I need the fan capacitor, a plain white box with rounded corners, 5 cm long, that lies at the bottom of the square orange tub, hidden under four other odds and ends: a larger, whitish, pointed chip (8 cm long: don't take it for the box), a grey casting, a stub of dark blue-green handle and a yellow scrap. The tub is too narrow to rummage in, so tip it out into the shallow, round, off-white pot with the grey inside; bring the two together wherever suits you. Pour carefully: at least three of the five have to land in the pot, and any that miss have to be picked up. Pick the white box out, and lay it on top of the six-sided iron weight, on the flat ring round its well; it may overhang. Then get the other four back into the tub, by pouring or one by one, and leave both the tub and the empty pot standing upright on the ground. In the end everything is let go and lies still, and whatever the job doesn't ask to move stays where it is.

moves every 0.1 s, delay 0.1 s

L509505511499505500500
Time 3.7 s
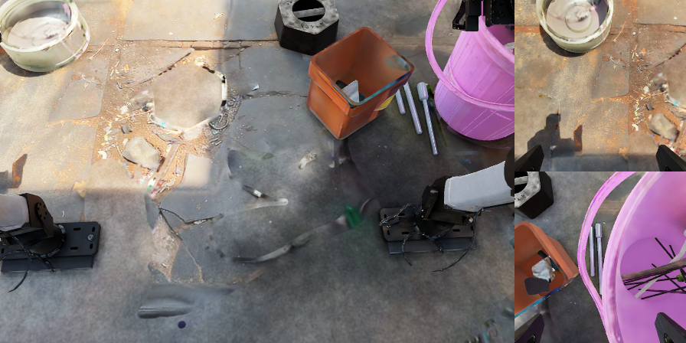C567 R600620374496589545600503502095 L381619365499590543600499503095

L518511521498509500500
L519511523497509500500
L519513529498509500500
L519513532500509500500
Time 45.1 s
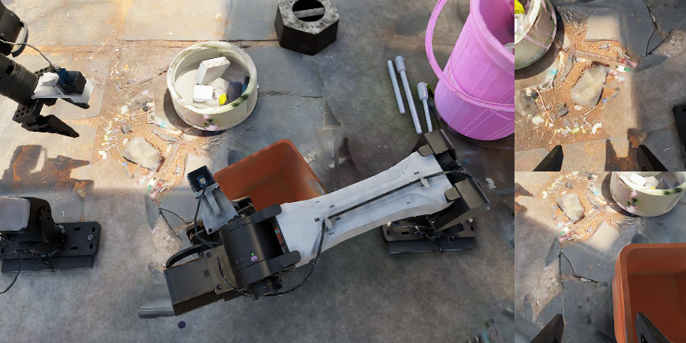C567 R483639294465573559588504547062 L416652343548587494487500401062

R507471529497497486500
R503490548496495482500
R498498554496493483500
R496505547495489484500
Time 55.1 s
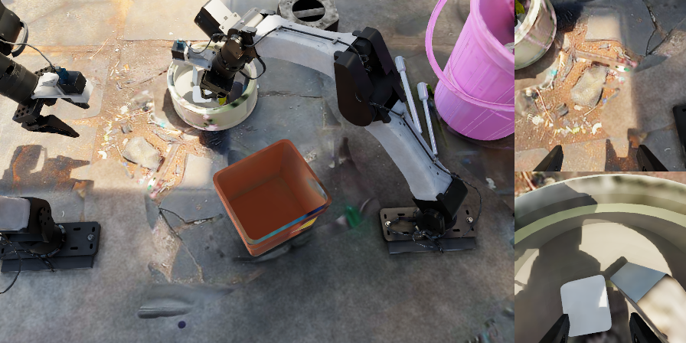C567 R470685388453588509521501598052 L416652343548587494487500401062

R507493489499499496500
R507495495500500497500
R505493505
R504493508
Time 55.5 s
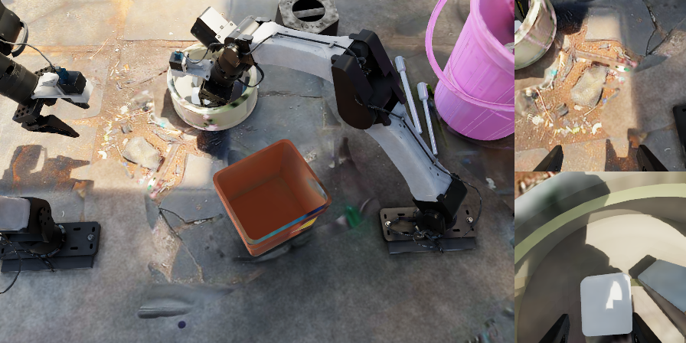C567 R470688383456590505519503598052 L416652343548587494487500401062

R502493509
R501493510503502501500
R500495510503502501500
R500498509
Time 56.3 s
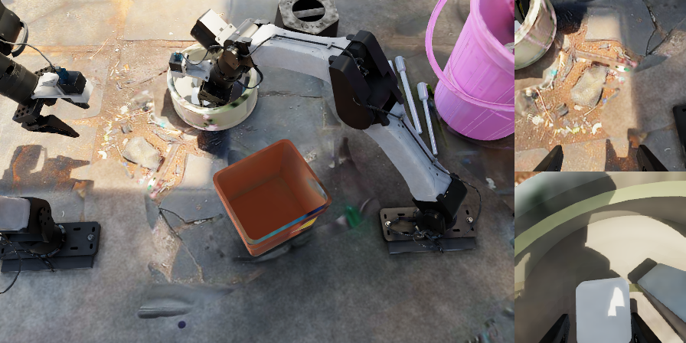C567 R469689384455589506519503598052 L416652343548587494487500401062

R504498507
R504498506
R504498506
R504498505
R503498505
R503498505
R502498504
R502498502
R501498501
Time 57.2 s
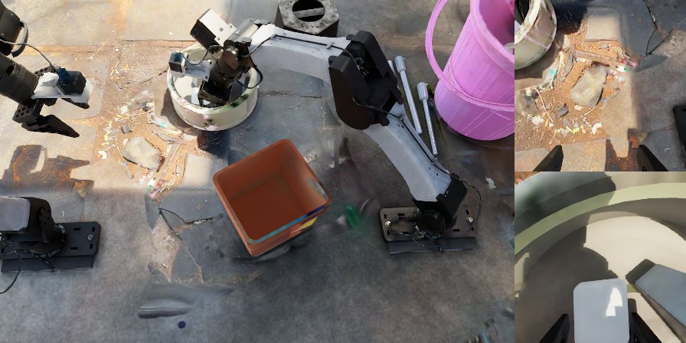C567 R469689385455589507520502598052 L416652343548587494487500401062

R501498500
R501498500
R501498500
R501498500
R501498500
R501498500
R500498500
R500498500
hold
R499498499
R499498499
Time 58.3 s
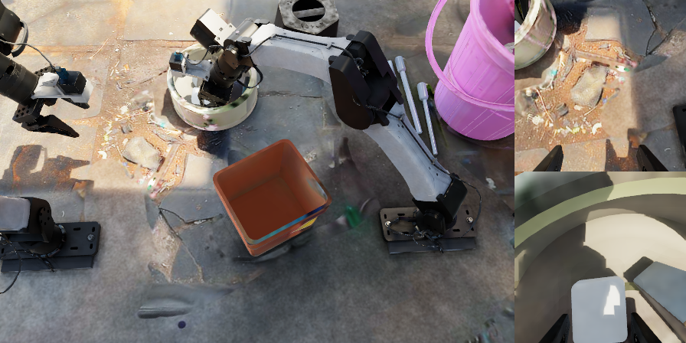C567 R469689385456590508520501598052 L416652343548587494487500401062

R499498499
R499498499499499501460
R499498499499499501460
R499498501500499501462
R499498501500500501462
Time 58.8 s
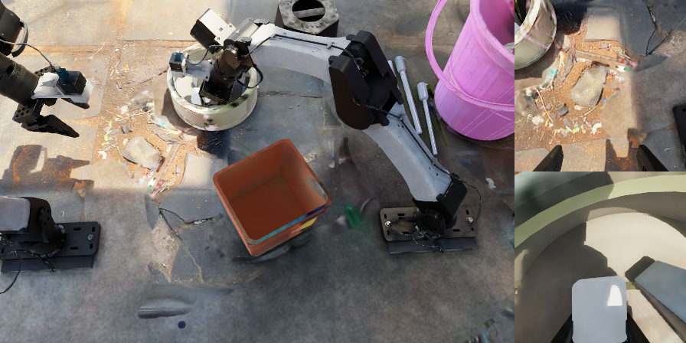C567 R469689384456590507520502598039 L416652343548587494487500401062

R499498501500500501462
R502491501
R504483500
R512461499
R518440497
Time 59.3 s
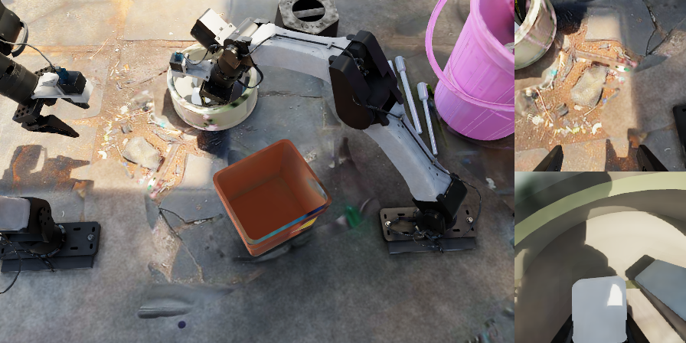C567 R470689384457590506520503598039 L416652343548587494487500401062

R520427496
R516417498503499504490
R508432498504498505490
R504455496503498504490
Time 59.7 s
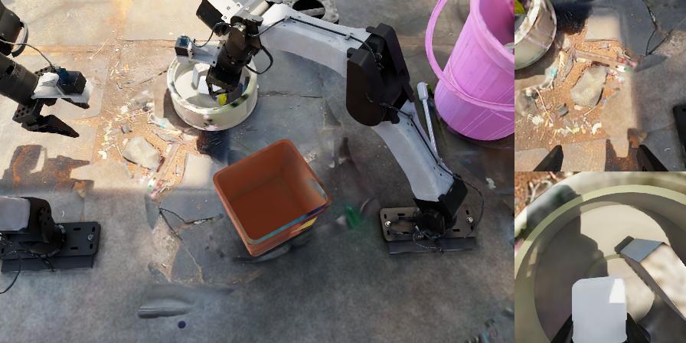C567 R475672385458590507521502598039 L416652343548587494487500401062

R503477494501498502490
R502485495
R500484497501499503490
R498483498502499504490
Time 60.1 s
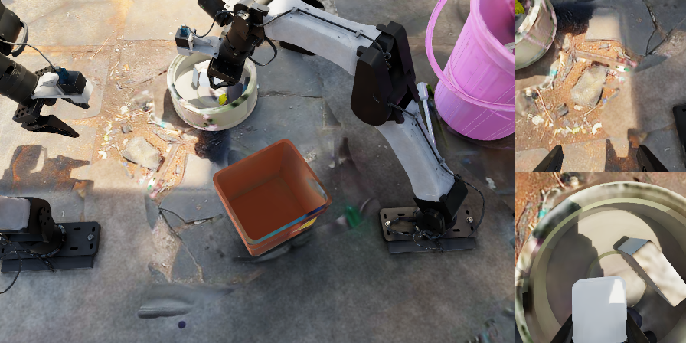C567 R477670384459591506521503598039 L416652343548587494487500401062

R498483499502499504490
R498485499502499504490
R497490499501499503490
R497497499
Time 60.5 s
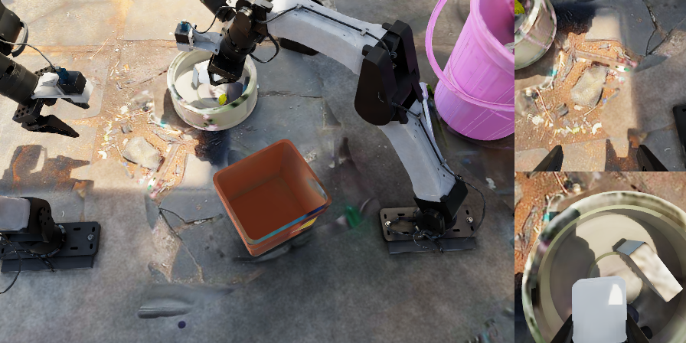C567 R477666384457590507520501598039 L416652343548587494487500401062

R497502500
R498503500
R498503501
R499503501
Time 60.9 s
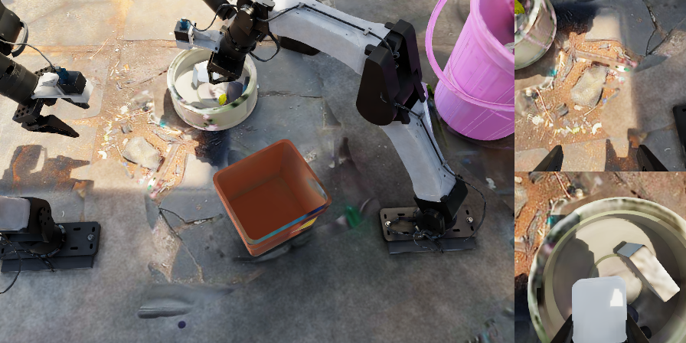C567 R476665384456589507520502598039 L416652343548587494487500401062

R500504500
R500504500
R500504500
R500504500
R500504500
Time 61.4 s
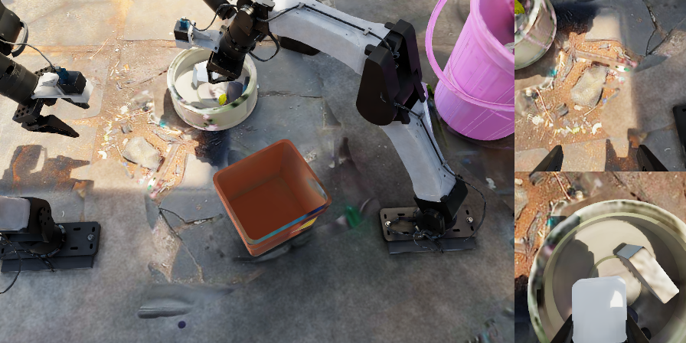C567 R476665384455589507520502598039 L416652343548587494487500401062

R508495511500503499490
R517486521500506499490
R525483531501510500490
R531485537501512499490
R535493535499512498490
R526492524500509498490
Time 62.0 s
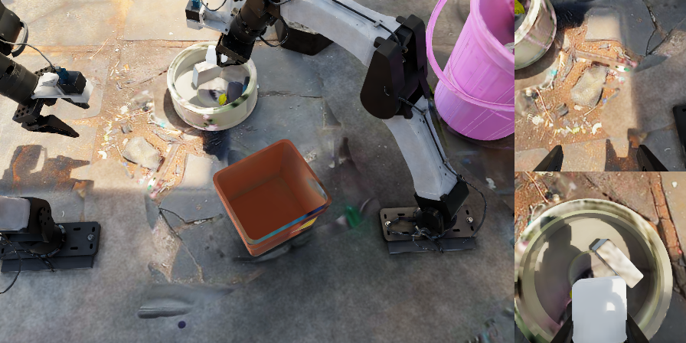C567 R484660395455588513529501596039 L416652343548587494487500401062

R525492523500510499490
R528493524500510499490
R533491529501512499490
R528490524501511499490
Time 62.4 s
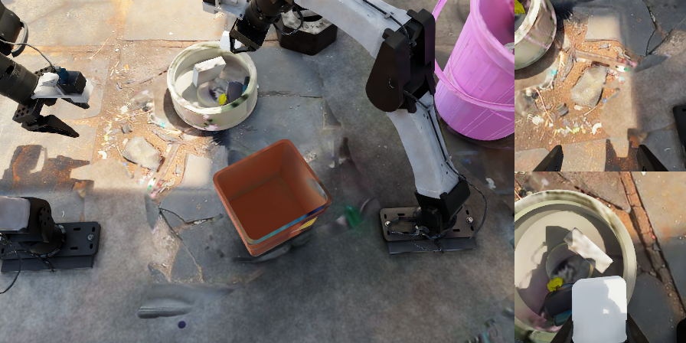C567 R491659402456588516536501593039 L416652343548587494487500401062

R531488525501512499490
R532486524502512499490
R536484527502513500490
R530483523503511500490
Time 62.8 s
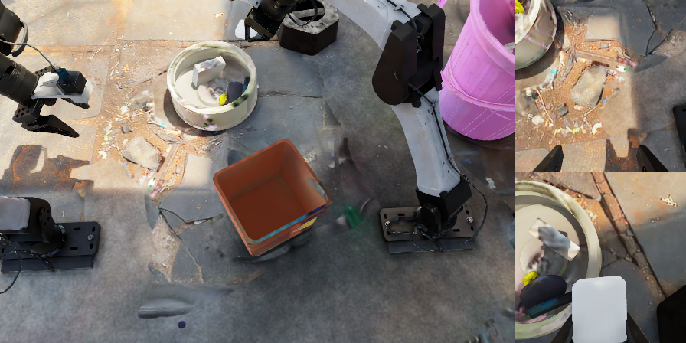C567 R502660411459589521547501589039 L416652343548587494487500401062

R533481524503511500490
R534480524504511501490
R537478526504512501490
R531479521504511501490
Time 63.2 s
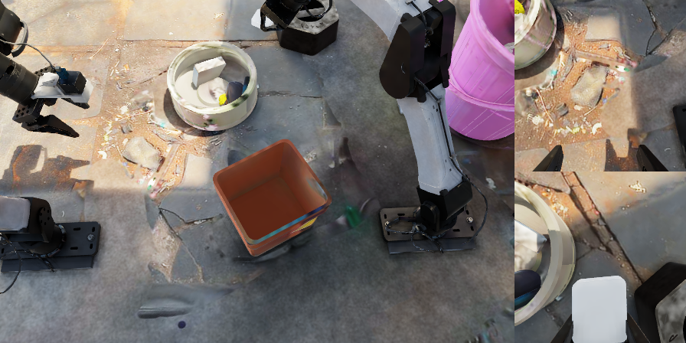C567 R510659418460589524553501585039 L416652343548587494487500401062

R531482523504511502490
R530485524503511502490
R533487528503511503490
R526488524503509502490
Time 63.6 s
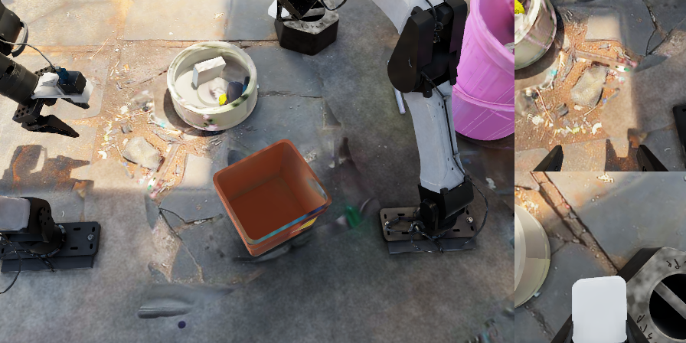C567 R521658426462588529562501578039 L416652343548587494487500401062

R518501517502507502490
R507515509501504501490
R502525505500503501490
R501518504
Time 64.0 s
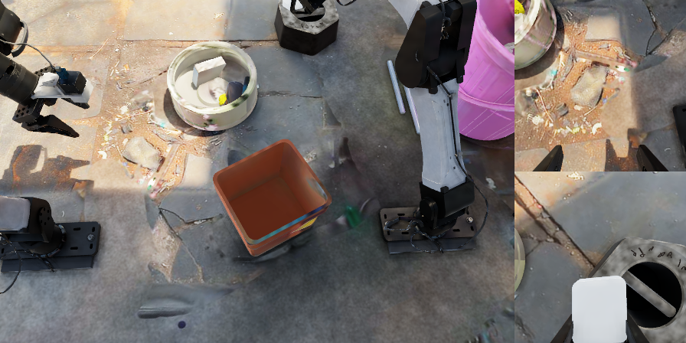C567 R526664429464589529565502576039 L416652343548587494487500401062

R500505508504503502490
R498494508505502503490
R498492507504502503490
R498493504504502502490
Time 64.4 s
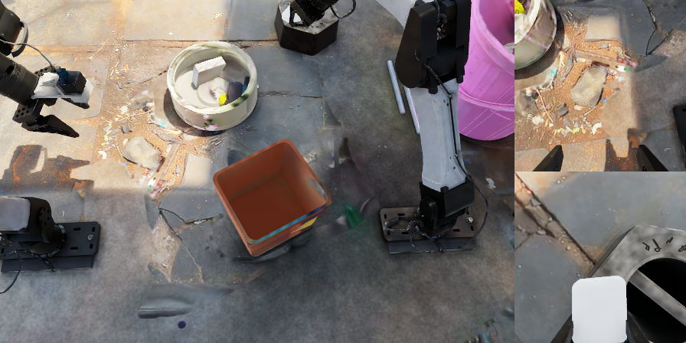C567 R526669430464589529566502576039 L416652343548587494487500401062

R499496502503502502490
R499498501502502502490
R499495502503502502490
R498491504504502502490
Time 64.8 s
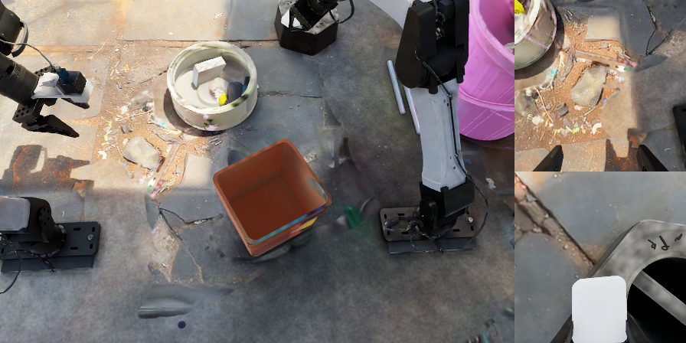C567 R526673429464589529566502575039 L416652343548587494487500401062

R498489503503502502490
R499489503503502502490
R500489502502502502490
R499489501502502502490
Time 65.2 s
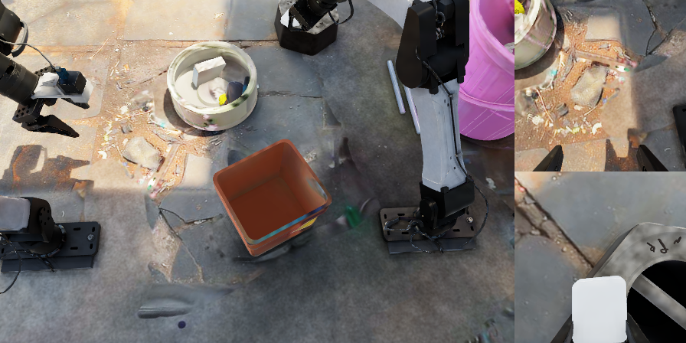C567 R526673430464588530566501575039 L416652343548587494487500401062

R499489501
R500489500
R500489500
R500490500
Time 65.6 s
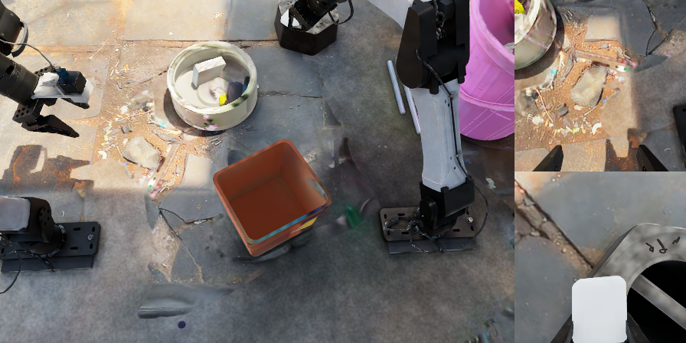C567 R526672430463588531567502575039 L416652343548587494487500401062

R499492501
R499497501
hold
hold
